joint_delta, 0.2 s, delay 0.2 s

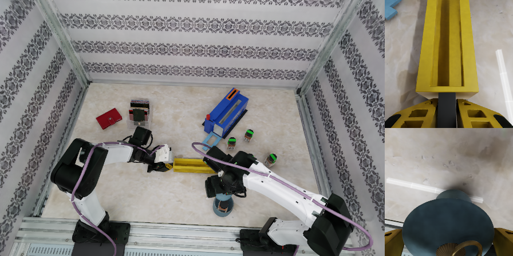R joints 50 76 58 -67 0 37, 145 -131 123, 5 6 -100, 22 -97 -5, 74. L joints -21 103 45 -8 46 60, 274 77 30, 2 -76 -65, -100 0 -3, 12. Camera -121 -27 954, 53 2 -85, 5 -100 1

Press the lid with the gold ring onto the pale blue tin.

R556486439506501599494 L499500505483496494488
